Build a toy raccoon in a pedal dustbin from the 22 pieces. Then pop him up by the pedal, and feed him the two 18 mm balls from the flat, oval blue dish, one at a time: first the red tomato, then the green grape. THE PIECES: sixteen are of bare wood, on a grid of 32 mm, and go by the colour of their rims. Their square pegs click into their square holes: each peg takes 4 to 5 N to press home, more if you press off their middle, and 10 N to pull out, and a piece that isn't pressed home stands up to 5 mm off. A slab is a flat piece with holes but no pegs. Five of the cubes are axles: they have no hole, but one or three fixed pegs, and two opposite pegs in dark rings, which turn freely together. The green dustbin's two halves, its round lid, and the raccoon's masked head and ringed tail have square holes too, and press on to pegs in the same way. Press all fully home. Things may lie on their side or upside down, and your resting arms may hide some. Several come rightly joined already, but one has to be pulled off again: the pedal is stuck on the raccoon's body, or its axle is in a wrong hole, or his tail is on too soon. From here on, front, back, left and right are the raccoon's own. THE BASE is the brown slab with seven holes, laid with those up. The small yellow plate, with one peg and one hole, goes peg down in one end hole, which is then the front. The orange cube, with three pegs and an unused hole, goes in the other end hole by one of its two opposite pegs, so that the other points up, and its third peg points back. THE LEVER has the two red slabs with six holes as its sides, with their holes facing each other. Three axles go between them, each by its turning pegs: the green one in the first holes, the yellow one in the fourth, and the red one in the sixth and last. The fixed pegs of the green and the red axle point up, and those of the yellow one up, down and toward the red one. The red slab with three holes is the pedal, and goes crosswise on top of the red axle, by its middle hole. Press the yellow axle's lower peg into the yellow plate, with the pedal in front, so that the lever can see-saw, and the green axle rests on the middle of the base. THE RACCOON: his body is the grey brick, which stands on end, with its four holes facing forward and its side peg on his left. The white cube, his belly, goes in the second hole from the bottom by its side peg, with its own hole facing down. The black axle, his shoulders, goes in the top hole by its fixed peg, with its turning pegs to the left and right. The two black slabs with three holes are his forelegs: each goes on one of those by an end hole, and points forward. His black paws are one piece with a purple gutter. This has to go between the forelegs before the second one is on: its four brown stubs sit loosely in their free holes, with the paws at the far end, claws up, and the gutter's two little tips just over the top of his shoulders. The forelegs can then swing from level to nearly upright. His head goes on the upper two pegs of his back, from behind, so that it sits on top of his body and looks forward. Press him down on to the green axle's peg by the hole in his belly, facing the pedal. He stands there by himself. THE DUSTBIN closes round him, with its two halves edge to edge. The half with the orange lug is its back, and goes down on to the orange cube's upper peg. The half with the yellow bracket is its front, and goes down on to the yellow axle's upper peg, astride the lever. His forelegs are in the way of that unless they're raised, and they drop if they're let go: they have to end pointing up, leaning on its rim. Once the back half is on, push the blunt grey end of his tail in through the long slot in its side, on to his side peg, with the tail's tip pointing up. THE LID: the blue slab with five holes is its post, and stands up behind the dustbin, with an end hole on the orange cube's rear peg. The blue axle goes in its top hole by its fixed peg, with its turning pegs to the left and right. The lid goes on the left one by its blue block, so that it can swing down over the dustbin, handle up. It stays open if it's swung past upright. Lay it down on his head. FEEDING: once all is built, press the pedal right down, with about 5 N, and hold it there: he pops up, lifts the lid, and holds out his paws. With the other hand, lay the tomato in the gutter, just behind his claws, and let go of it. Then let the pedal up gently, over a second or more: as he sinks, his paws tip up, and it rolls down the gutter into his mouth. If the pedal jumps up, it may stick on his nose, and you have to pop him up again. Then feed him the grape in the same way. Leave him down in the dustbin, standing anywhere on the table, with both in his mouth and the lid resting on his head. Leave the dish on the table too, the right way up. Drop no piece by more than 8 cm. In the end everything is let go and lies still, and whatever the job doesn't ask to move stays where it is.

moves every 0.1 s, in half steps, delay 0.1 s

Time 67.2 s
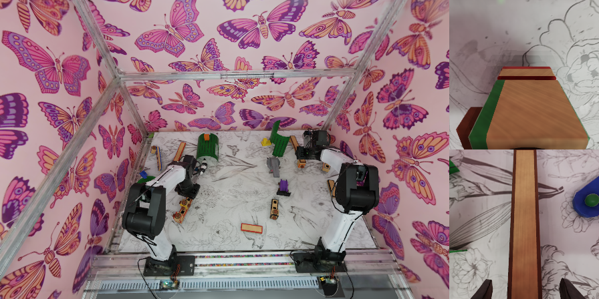C552 R602708411500580560600500500057 L454719352500600498594499467031

L501520504
L502518506
L502518506
L502518508
